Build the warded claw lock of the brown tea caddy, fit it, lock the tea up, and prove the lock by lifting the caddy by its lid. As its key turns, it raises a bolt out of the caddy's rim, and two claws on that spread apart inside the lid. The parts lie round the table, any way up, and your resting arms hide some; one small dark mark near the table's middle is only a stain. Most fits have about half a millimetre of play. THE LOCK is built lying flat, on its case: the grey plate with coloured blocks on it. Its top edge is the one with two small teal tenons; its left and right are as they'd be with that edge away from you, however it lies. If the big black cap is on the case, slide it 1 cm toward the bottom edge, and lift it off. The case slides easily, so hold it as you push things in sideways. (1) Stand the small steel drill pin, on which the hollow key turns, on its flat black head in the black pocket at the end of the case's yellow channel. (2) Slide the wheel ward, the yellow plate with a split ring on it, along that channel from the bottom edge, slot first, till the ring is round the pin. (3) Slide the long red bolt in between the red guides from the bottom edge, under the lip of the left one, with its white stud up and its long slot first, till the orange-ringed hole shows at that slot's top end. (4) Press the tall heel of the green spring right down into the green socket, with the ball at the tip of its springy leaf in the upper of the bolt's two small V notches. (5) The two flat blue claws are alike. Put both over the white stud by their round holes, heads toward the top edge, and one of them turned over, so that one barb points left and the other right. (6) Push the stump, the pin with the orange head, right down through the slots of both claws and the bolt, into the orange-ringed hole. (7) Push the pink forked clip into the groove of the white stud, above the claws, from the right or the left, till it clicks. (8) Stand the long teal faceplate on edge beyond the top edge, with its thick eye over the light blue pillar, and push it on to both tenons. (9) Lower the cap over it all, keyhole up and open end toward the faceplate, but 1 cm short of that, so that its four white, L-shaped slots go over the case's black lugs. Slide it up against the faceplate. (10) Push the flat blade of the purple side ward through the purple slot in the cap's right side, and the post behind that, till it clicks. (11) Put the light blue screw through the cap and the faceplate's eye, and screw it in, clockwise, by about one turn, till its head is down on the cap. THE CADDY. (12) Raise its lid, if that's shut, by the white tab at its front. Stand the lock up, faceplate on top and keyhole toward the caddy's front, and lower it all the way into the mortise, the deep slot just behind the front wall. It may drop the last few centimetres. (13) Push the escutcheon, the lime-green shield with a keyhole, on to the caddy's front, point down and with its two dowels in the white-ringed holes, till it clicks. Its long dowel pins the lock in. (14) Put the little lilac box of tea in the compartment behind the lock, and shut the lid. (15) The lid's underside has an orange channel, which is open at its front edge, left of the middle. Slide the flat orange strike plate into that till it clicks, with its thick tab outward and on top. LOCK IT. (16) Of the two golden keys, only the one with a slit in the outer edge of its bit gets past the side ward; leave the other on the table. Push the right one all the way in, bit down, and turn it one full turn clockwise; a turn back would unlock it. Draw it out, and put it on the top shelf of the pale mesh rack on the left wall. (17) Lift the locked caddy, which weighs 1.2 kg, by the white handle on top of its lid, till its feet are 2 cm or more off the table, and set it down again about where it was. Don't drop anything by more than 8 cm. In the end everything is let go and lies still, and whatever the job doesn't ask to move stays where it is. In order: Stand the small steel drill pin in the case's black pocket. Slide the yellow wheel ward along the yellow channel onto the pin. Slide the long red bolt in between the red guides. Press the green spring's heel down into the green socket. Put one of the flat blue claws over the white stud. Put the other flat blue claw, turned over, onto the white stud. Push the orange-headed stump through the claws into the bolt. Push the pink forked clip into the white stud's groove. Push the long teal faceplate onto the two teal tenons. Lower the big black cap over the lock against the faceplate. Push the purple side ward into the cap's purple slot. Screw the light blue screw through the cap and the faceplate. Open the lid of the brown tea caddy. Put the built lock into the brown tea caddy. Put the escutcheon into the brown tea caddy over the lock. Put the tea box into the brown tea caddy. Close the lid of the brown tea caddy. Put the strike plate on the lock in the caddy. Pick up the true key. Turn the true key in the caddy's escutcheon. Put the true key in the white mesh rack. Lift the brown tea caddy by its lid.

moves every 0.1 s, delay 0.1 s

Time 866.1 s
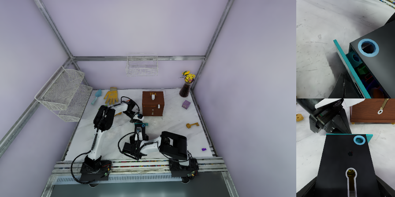C552 R487717328500560580600499501087 L490724355570561463453500412001

R502506501
R502507500
R501507500
R500508500
R500509501
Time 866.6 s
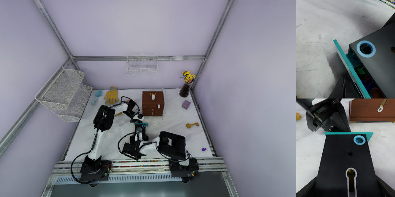C552 R487718328501560580600499499087 L490724355570561463453500412001

R501508501
R500506500
R501503500
R501503500
R501503500
R501503500
R501503500
R501503500
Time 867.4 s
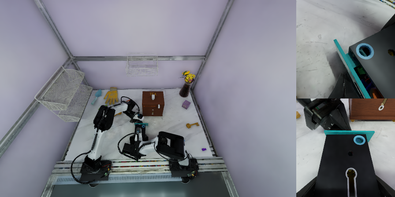C552 R487720328502560580600498499087 L490724355570561463453500412001

R501503500
R501503500
R501502500
hold
hold
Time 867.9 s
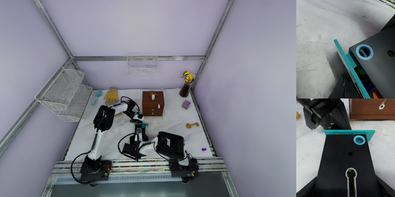C552 R486720328501559580600499499087 L490724355570561463453500412001

hold
R501500503499501500500
R500500505500502499500
R500500507
R499499509
R499499511
R499499511
R498499509
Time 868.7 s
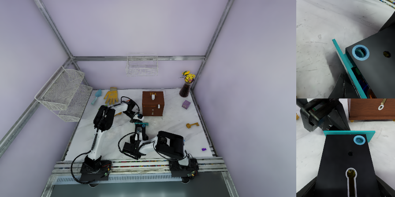C552 R487720330502559581600499497087 L490724355570561463453500412001

R498499507
R498499506
R498499506
R498499505
R498499504
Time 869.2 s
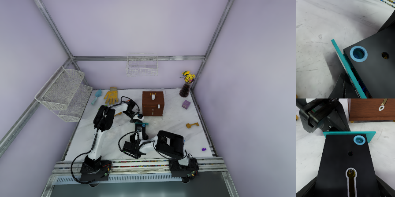C552 R487720331502559581600499497087 L490724355570561463453501412001

R498499503
R498499502
hold
hold
hold
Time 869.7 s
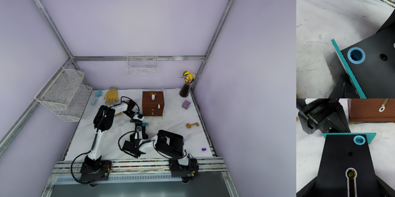C552 R487720332503559581600499497087 L490724355570561463453501412001

hold
R499500499499500500514
R499500499499500500509
R499500499499500501507
R502502498
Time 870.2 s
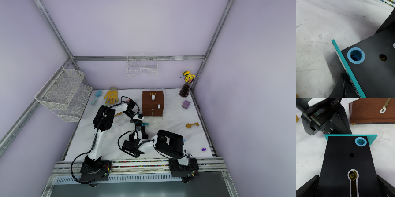C552 R486720332503559581600499497094 L490724355570561463453501412001

R503503498
R503503498
R503503498
R503503498
R503502498
R501501499
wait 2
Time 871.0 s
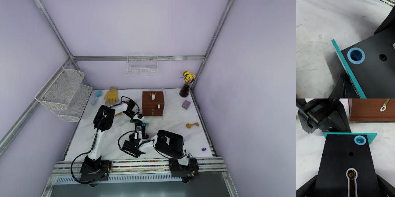C552 R486721332503560580600498498094 L490724355570561463453500412001

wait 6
R499498498
R499497496
R499491490 L499499501
R499485486 L499497502
R500466485 L499485504
R500447488 L499473506
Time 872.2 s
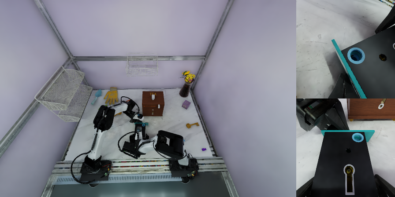C552 R487720329504561579600497497094 L490723355570561462453499412001

R526449507498509500500 L498463496496493501500
R551462523495516497500 L496457484493487503500
R576482531491520493494 L493462472486478505500
R587495531488521491494 L493470469482472505500
R588500519486519493488 L494481473479468505500
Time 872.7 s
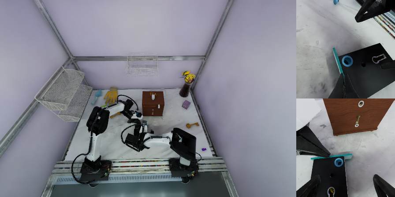C552 R505705338519565574597498477089 L486710345572560465468483407001

R584500511486518495488 L496486479478466505500
R583500504486517497488 L498485488478466503500
R583500499486516498488 L498482492479466502500
R582501492486515500488 L497480496478466500500
R580502487486515501488 L496480498477466500500
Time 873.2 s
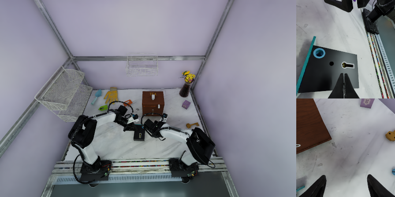C552 R537704343538573557587493451069 L481706332577558474505453412001

R578503480486515503488 L496480501475467498500
R576504475486514504488 L494480505474467498500
R573506468487514505488 L493481509473468497500
R570506463487514507488 L492480511473469496500
R565508457488514509490 L492480514472470495500
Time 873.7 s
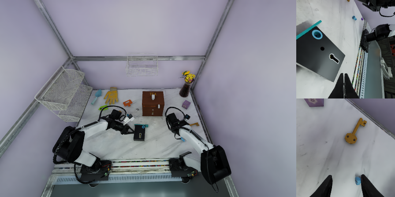C552 R576704334548582530565490424044 L477700327585551486538424448001

R561509453489514510494 L491480515472471494500
R553511447492515513500 L492480519473473493500
R547513444494516514500 L492481521474475493500
R534515447498516515500 L494484521481481494500
R523516452501516515500 L496487519487486495500
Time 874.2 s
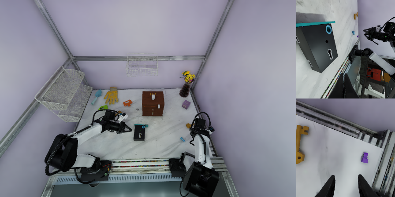C552 R601707313544590508534492406039 L472695330589545496544411491001

R509513470504510512500 L499491514495491496500
R501509486505505509500 L500492513500495497500
R496505500504498505500 L501493512504497497500
R496502504503497503500 L501494512506498498500
R497501504502496502500 L501494512507498498500
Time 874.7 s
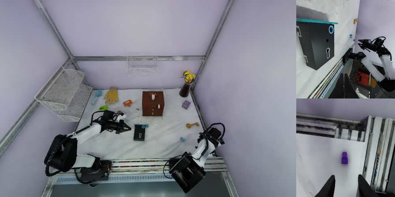C552 R606711301534594503516498401039 L471694331591542497542410508001

R498501503501497501500 L501495512507498498500
R499500503501497501500 L501495511507498498500
R499500502 L500496508506499499500
R499500502 L500498505504500500500
L500499503
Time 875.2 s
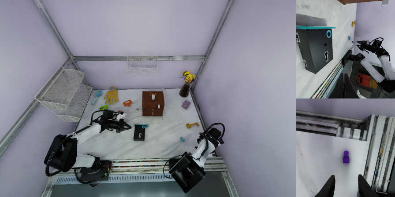C552 R606711302532595505518499402039 L471692333591541500541409504001

hold
hold
hold
R503510501500501497500
R506519501500502495500
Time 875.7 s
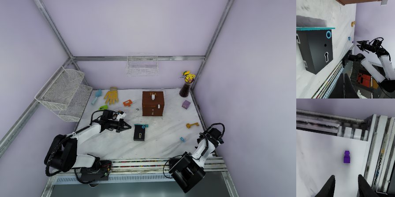C552 R605712302532595506520499402039 L471692333591541501541409503001

R506517501501502494500
R511513503501503492500
R515509505502504491500
R514511504502504491500
R512508503501504493500
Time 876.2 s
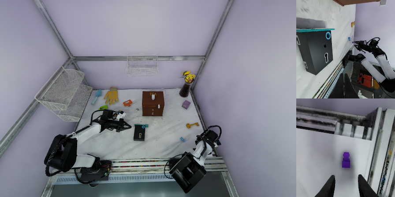C552 R605719301534594506519499402039 L471692334591541501541409502001

R512505503501503493500 L500502499
R512504503501503494500 L500502499
R511505502501503495500
R510506501500502496500
R510506501500502496500
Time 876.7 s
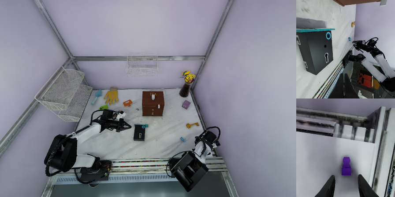C552 R607723302537593506518499402039 L471692334591541501541409502001

R510506502500502496500
R509503501500502497500
R508500500500502497500
R506500499500502497494
R505500499499501498494
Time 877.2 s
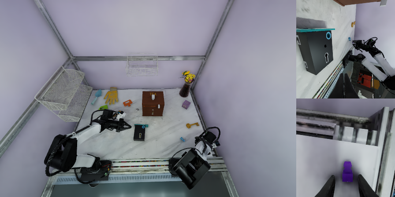C552 R608725303538592507518500402037 L471692334591541501541409502001

R505500499499501498488
R504500499499501498488
R503499500500501498488
R502500499499501499488
R502500499499501499489
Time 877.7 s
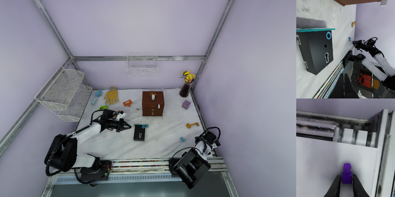C552 R609725303539592507517500402018 L471692334591541501541409502001

R501500499499501499491
R500500499500501500491
R499500499500501500494
R499500499500500500504
hold
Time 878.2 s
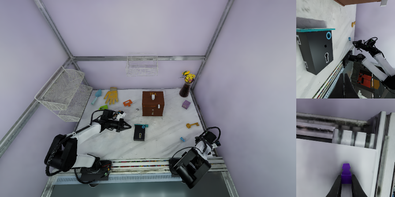C552 R609725302540591506517499401016 L471692334591541501541409502001

hold
hold
hold
hold
hold
hold
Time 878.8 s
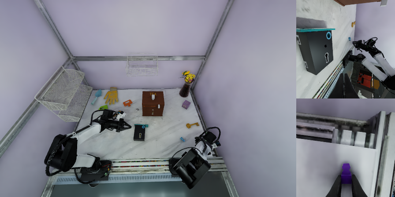C552 R609725302541591506517499401016 L471692334591541501541409502001

R500496500
R500492500
R499474502500498501500
R499457505500495500500
R494458515500483501500
R485473520497470504500
